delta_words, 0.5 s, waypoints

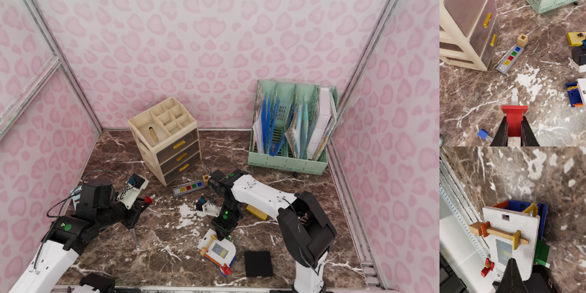R -7 818 280, -27 87 -41, 49 49 72, 0. L -247 706 346, 44 68 58, 80 1 -60, 15. Camera 912, -1 77 63, 100 1 0

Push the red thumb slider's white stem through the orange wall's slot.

R right 0 L right 72 down 16 near 87 tipaway 8 ccw 3 tipright 7 close 15
